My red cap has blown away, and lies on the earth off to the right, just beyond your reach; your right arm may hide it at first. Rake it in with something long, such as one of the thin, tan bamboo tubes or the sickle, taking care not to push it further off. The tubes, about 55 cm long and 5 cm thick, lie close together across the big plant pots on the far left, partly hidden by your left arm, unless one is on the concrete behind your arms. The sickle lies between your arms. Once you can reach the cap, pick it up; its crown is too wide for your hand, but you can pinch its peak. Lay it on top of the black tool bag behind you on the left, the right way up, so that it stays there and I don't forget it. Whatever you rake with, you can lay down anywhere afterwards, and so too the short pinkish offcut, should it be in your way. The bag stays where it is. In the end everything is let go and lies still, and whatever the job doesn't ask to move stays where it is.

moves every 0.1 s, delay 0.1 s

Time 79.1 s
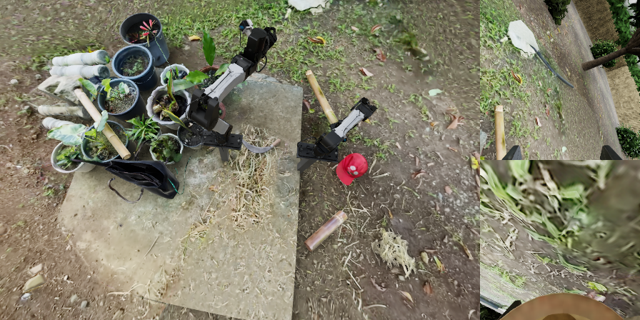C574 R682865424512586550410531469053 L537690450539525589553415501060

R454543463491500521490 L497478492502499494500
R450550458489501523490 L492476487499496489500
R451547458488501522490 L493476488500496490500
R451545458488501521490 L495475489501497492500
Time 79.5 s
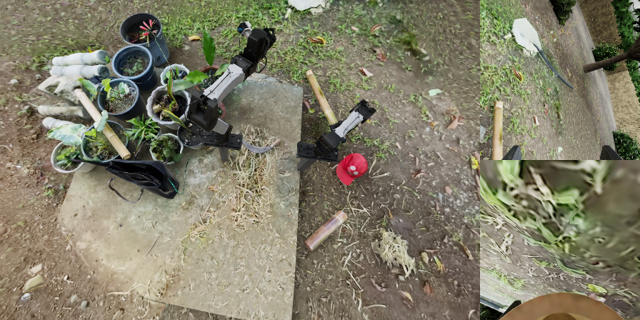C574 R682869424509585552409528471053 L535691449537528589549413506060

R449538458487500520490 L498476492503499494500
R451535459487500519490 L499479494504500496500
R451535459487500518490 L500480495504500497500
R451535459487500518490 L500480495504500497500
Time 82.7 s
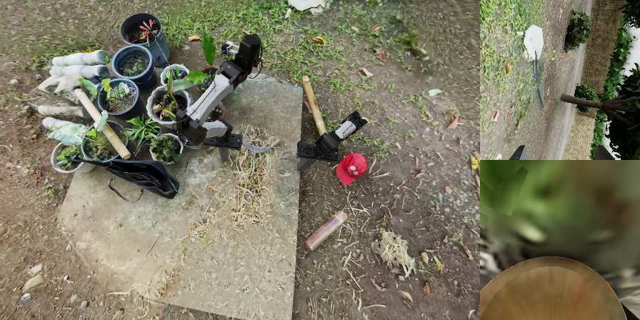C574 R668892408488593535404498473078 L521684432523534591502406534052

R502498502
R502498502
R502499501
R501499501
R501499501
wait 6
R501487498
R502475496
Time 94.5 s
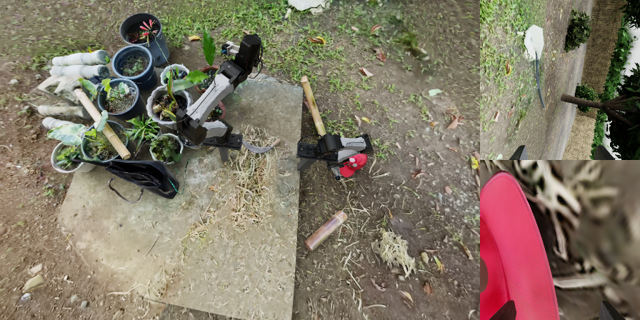C574 R683884353551586507414551491063 L521684432523534591502406534051

R519504505
R519504504
R514504503
R512503502
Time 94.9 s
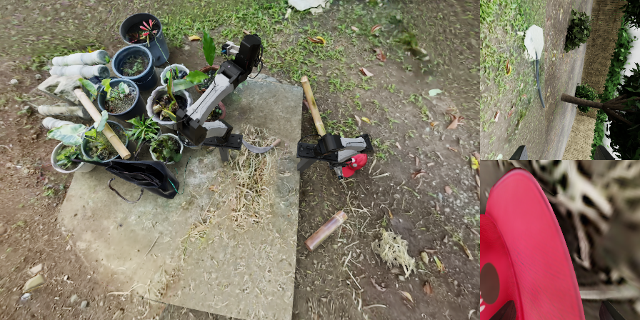C574 R689885354552585507415552491063 L521684432523534591502406534051

R510503502
R510502501
R508501501499500501460
R507500501500500500460
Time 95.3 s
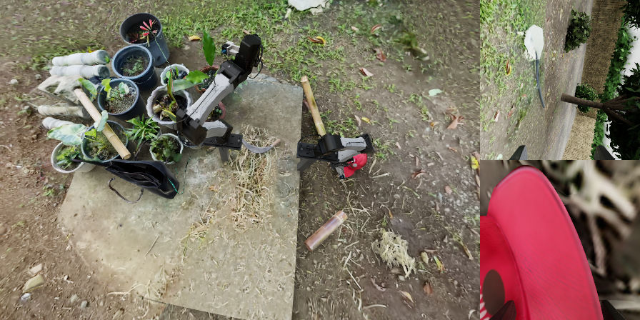C574 R691886354551586507415551491063 L521684432523534591502406534051

R506499501500500500460
R497505500500499504470
R488511500500498507475
R481516500499498510479
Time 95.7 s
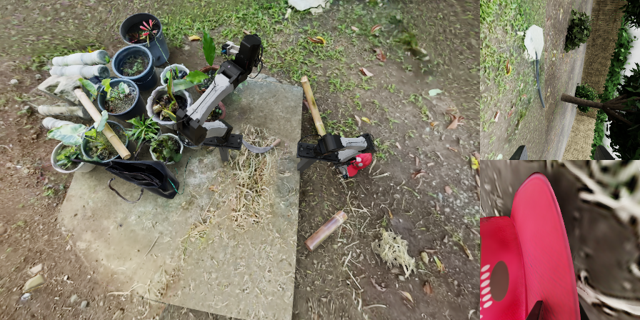C574 R698881355559580507420559493021 L521684432523534591502406534051

R477518501499498512481
R476519500499498512483
R477519499499498512483
R476519499499498512484
R478512499499498512490
R479504499499498512490
R484492500499498512490
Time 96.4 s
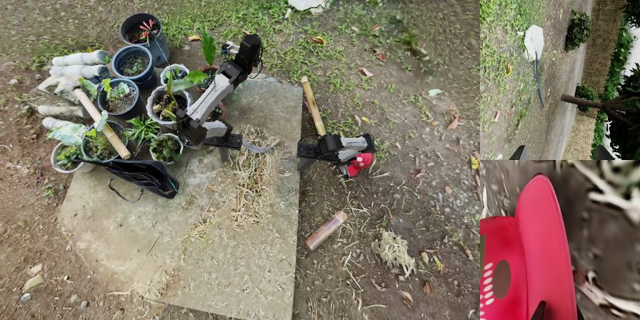C574 R699881355560580507421560493017 L521684432523534591502406534051

R487484501500498512490
R489480503500497512487
R489479503499496512490
R489480505499495513492
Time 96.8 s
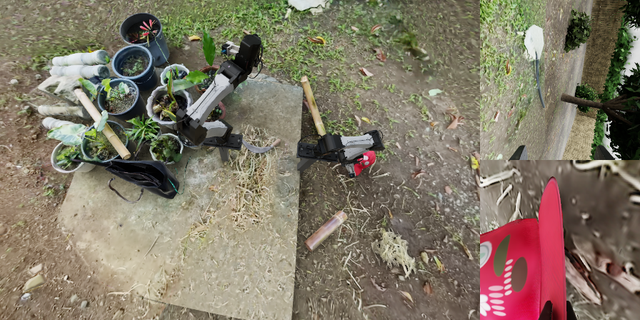C574 R705869354562579504422562495009 L521684432523534591502406534051

R486483505499495516495
R499480506500495513500
R517473507500495509500
R515462507500496506497
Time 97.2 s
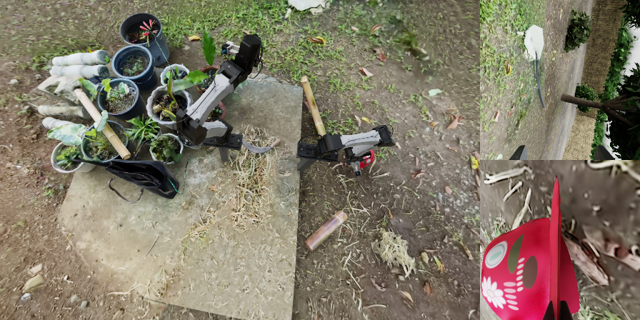C574 R707858355554584505416554493004 L521684432523534591502406534051

R510452506501496503497
R505441505501497501497
R503437504501497501497
R504435505
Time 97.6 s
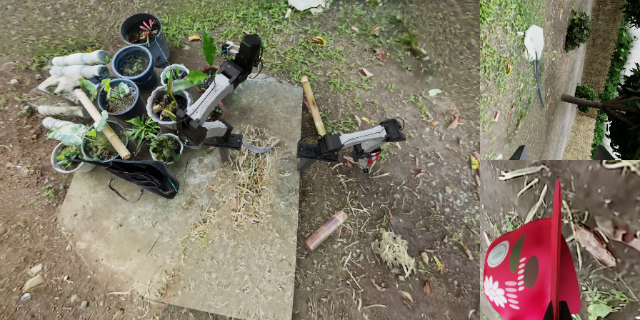C574 R708842355550587505414550492004 L521684432523534591502406534051

R507433505502498499497
R507455505502498499498
R504479504
R499499503
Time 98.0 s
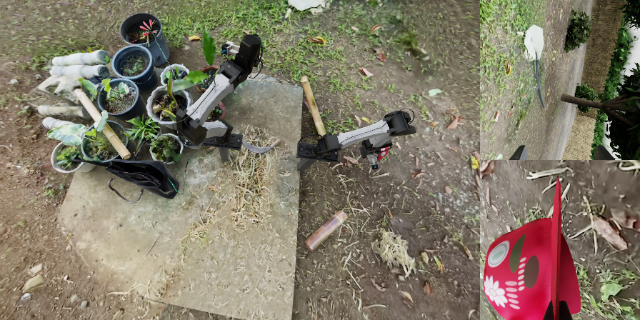C574 R711823356551586505415551492004 L521684432523534591502406534051

R494506503501498503498
R497505503
R499503503
R500502502
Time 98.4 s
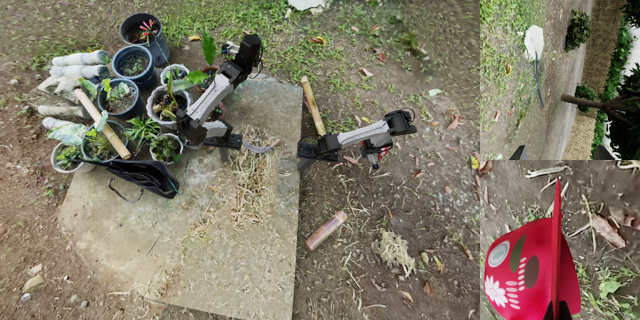C574 R710822356550586506414550491004 L521684432523534591502406534051

R500502501
R500502500
R500502500
R500502500
